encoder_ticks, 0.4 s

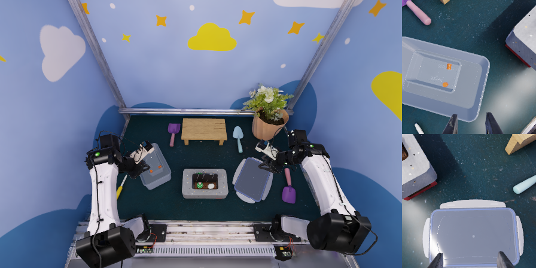R joints -6 72 68 -69 -32 -60, 259 -243 204, 30 48 -82, 85 -52 0, 47. L joints 19 66 69 -76 30 61, 231 294 218, 39 -39 -84, -71 -70 -1, 24. Camera -121 65 880, 63 -2 -78, -1 -100 2
1979,2869,2822,1262,1685,1363,47,2263,2795,2832,1185,2389,2747,24

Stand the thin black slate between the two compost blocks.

1979,2869,2822,1262,1685,1363,47,2284,2793,2834,1172,2413,2765,24
